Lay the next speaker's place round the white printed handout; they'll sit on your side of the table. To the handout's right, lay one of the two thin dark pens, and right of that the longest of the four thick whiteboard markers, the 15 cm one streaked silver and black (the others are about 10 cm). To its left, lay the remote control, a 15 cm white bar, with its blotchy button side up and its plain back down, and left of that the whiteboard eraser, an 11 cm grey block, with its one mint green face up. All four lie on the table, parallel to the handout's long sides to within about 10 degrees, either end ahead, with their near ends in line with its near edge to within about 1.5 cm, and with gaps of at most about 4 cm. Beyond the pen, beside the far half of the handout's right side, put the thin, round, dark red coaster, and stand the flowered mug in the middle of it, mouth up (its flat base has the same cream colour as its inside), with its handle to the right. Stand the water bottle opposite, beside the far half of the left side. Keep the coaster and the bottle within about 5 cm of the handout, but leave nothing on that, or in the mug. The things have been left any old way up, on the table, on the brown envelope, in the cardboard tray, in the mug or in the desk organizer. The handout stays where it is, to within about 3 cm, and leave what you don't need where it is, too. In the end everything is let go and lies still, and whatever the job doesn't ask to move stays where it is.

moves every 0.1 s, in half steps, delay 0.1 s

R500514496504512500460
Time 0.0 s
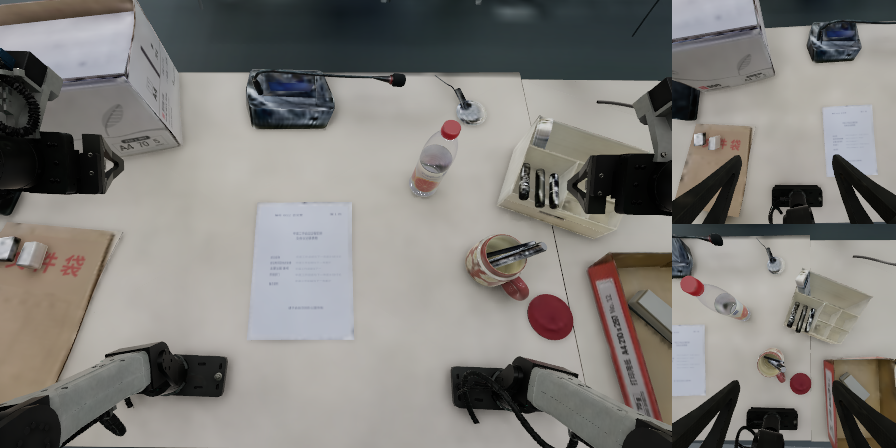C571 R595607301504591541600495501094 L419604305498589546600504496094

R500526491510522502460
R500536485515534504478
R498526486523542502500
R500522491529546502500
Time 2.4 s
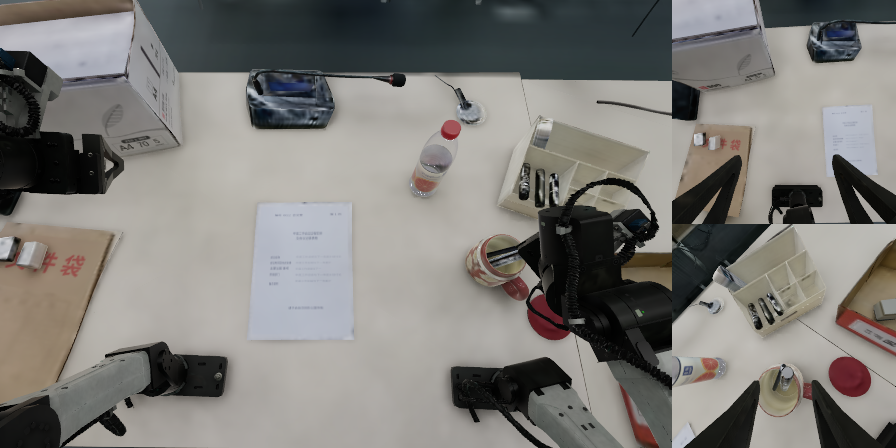C571 R593639287541576550564515425053 L419604305498589546600504496094

R509490500509508496500
R508490498507506497500
R508492498507506497500
R508494498505504497500
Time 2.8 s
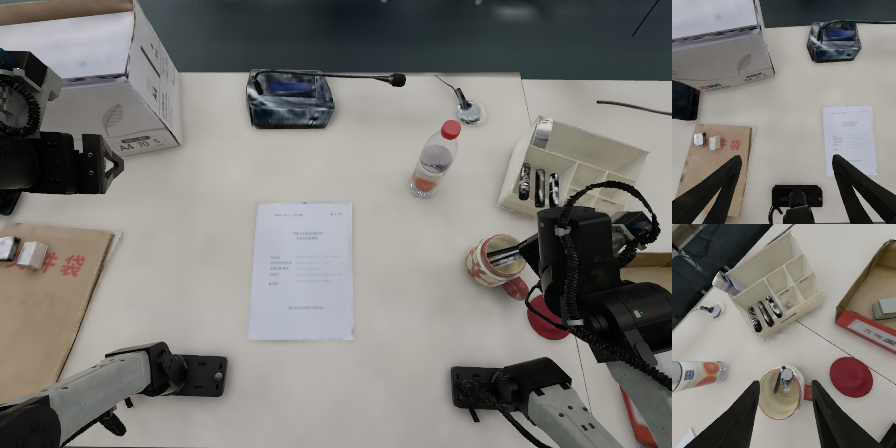C571 R593639287543575551562516423053 L419604305498589546600504496094

R504496498
hold
hold
hold
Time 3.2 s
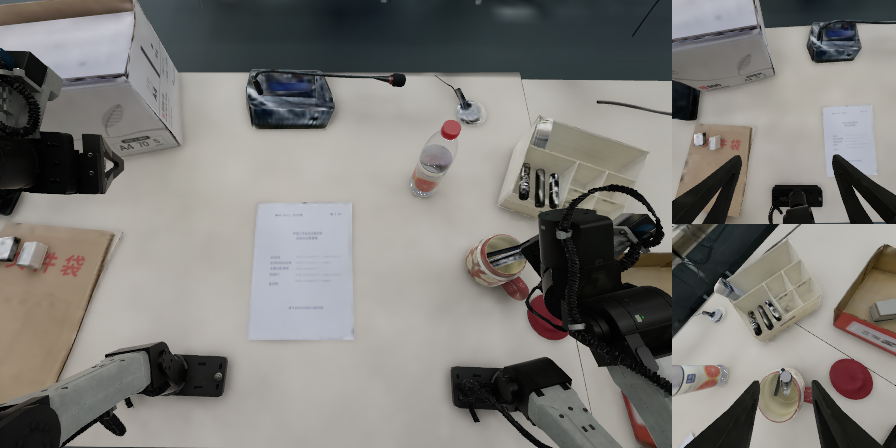C571 R594638287544574551561517423053 L419604305498589546600504496094

hold
R497518503
R494534507
R493544508
R492540512
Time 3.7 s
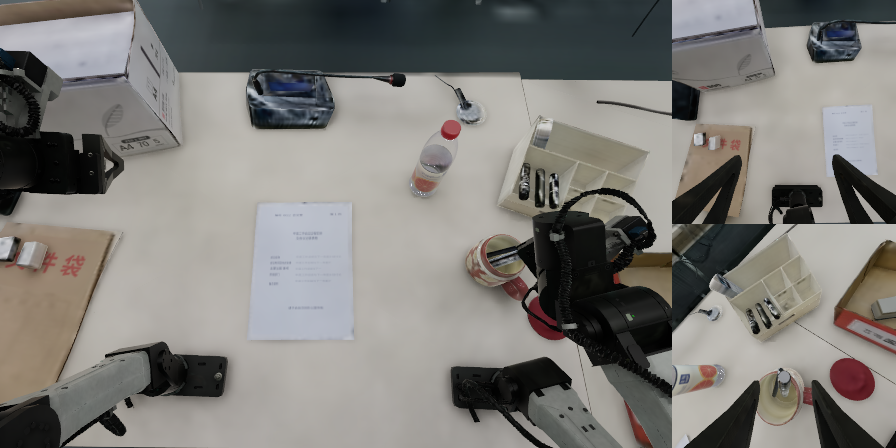C571 R594642287544574551561517423053 L419604305498589546600504496094

R493532514
R495524513
R494520511
R496518511
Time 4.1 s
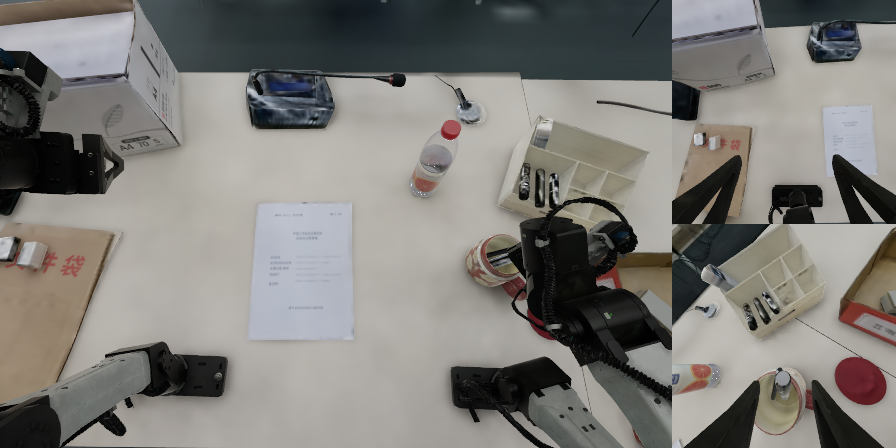C571 R593647288544573552561518423053 L419604305498589546600504496094

R495520509
R497520508
R497522508
R499516507
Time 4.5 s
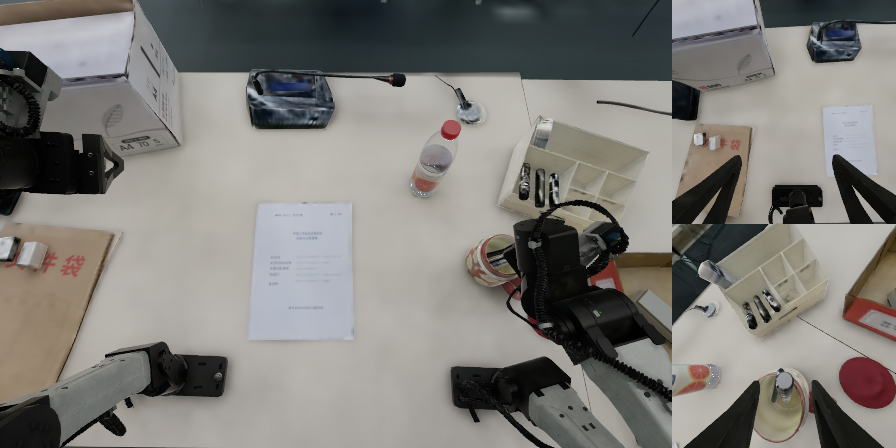C571 R592649289544573553561519423053 L419604305498589546600504496094

R498510505
R498506505
R499506503
R498506501
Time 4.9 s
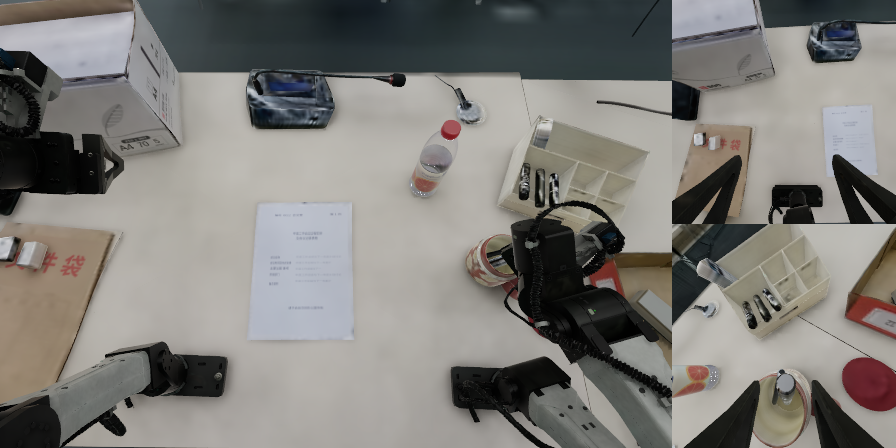C571 R592650289544573553561519423053 L419604305498589546600504496094

R500506500
R500506500
hold
hold
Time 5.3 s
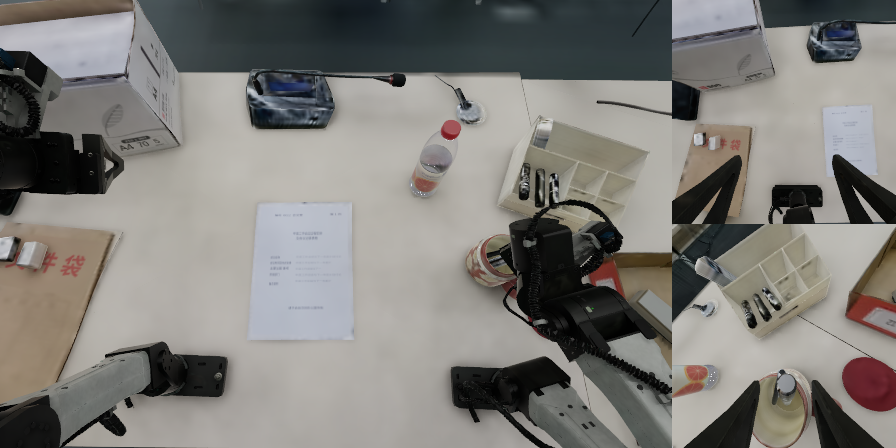C571 R592651289544573552561519423053 L419604305498589546600504496094

hold
hold
R500500500500500500460
R500500500500500500460
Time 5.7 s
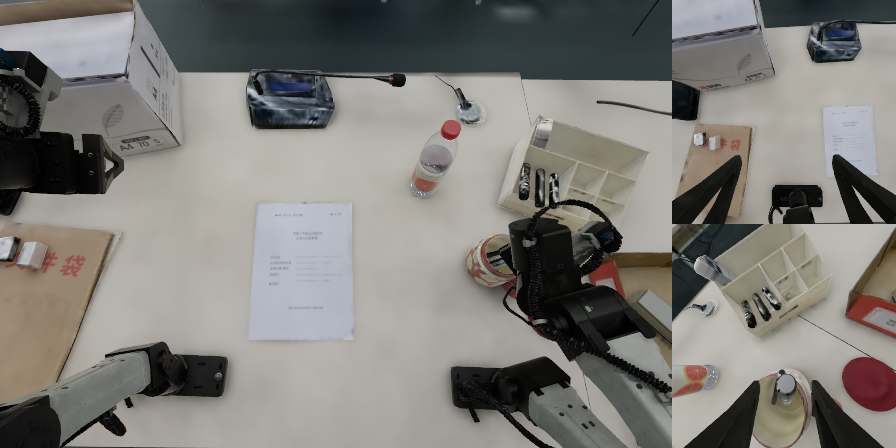C571 R592651289544573552561518423042 L419604305498589546600504496094

R500500500500500500467
R500500500500500500481
R500500500500500500482
R500500500500500500482
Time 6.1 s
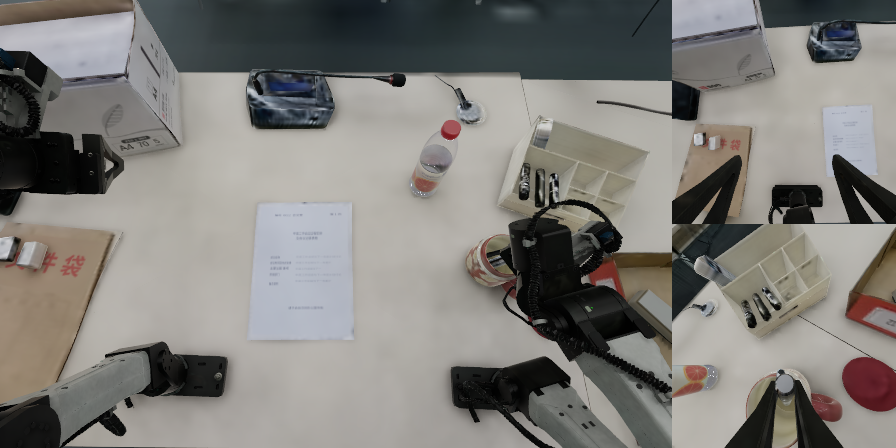C571 R592651289544573552561518423019 L419604305498589546600504496094

R509474500
R519450502
R529410504
R536380507
R537368505
R533376500494490501490
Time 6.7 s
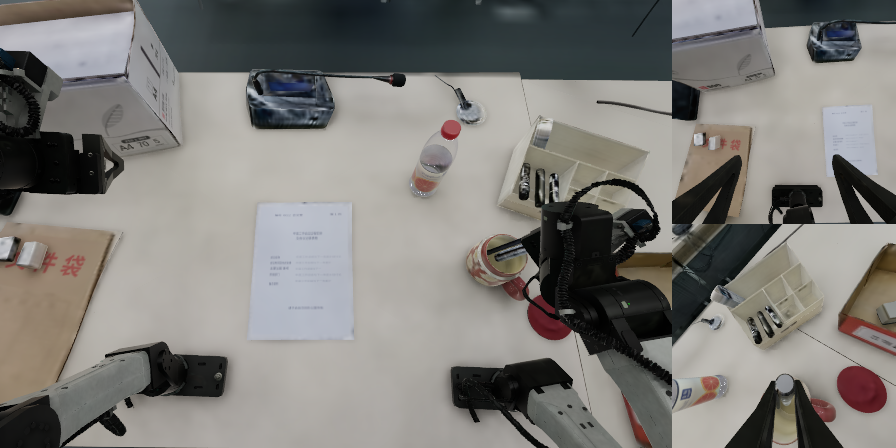C571 R597638292546571553558521421018 L419604305498589546600504496094

R515394493479482503490
R496404491472474506490
R462452489461466511490
R438496480454462515490
